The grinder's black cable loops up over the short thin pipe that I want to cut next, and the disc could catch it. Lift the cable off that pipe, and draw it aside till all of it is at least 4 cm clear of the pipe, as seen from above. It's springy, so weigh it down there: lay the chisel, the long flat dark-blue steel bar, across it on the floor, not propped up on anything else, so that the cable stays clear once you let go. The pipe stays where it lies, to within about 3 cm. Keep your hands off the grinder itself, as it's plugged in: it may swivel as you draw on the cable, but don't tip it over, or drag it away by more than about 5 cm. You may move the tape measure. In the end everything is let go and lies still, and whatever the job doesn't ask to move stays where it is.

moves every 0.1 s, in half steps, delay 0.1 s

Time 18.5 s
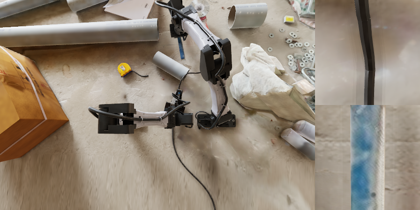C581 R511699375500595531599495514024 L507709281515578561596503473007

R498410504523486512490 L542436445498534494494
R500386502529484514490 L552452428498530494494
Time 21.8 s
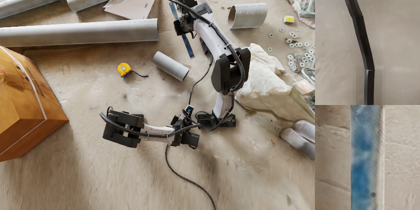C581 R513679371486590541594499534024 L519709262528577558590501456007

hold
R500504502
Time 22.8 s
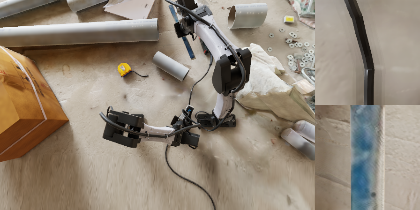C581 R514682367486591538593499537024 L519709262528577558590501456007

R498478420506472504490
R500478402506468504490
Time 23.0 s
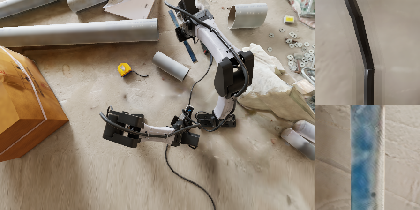C581 R515682363484592537591499541024 L519709262528577558590501456007

R496484425504474504490
R492492425502472502490
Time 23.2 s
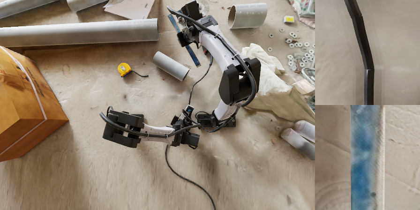C581 R516681356481591537588499547024 L519709262528577558590501456007

R491500415500470502490
R492506393498466502490
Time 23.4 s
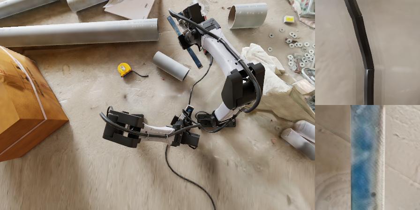C581 R517680352480591537586499551024 L519709262528577558590501456007

R486498419500472504490
R484498421502470504490
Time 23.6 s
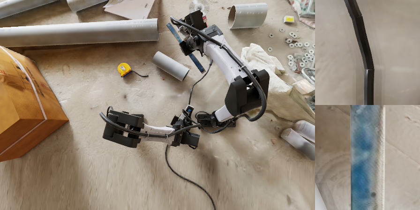C581 R518680345478591534582499557024 L519709262528577558590501456007

R487502411500468504490
R492510391498464502490
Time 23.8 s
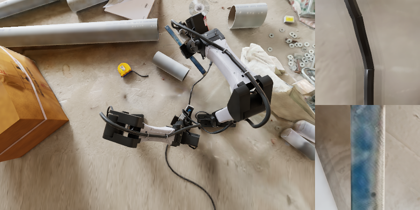C581 R518679341475591534579498561024 L519709262528577558590501456007

R488508417498470504490
R489510415496468504490
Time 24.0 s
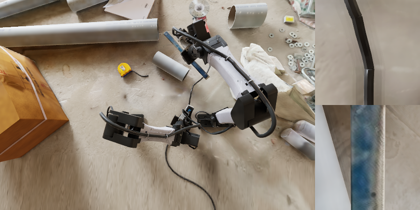C581 R518679335473590533575498567024 L519709262528577558590501456007

R491514405494468502490
R493518385494464502490
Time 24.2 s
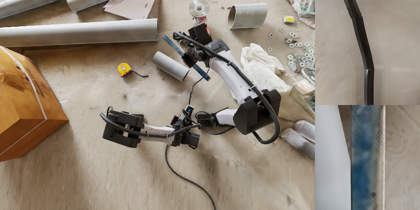C581 R518679331471590532571498571024 L519709262528577558590501456007

R489514411494470504490
R489514413496470504490
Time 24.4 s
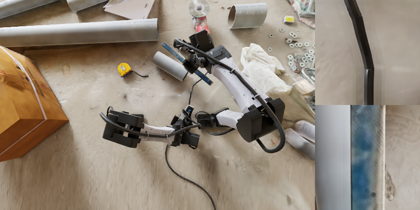C581 R519679323469590530565498576024 L519709262528577558590501456007

R491520407494468502490
R495524387492464501490
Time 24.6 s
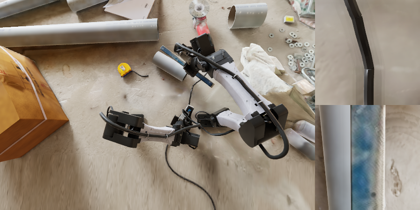C581 R519678319468590529561497579024 L519709262528577558590501456007

R493520413492470501490
R493522415494470504490
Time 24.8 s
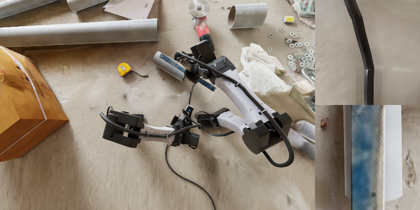C581 R519678312466590526555497583024 L519709262528577558590501456007

R495528407492466501490
R497534389490462501490
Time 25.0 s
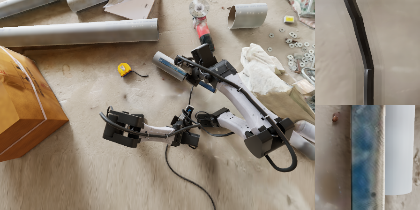C581 R519678308465590525550496586024 L519709262528577558590501456007

R496552397490464501490
R495572411490466501490
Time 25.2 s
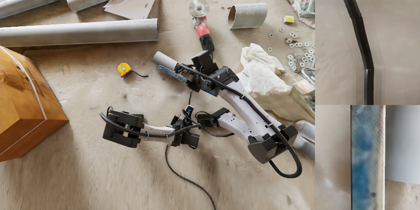C581 R520679300463590521543496590024 L519709262528577558590501456007

R495572431488474499490
R496580450488480497490
